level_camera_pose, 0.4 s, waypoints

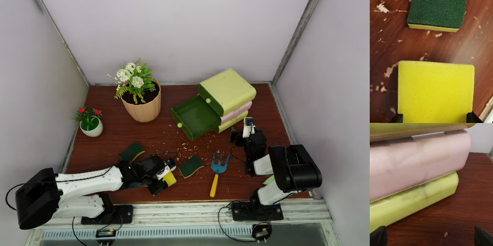R 272 827 519, -2 34 94, 100 -4 3, 89. L -104 873 280, 38 90 21, 57 -5 -82, 52. Camera 920, -1 83 56, 100 1 0
R568707380498534594600496503089 L474718320538590521557495418052

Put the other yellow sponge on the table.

L475723321539590522558495418046
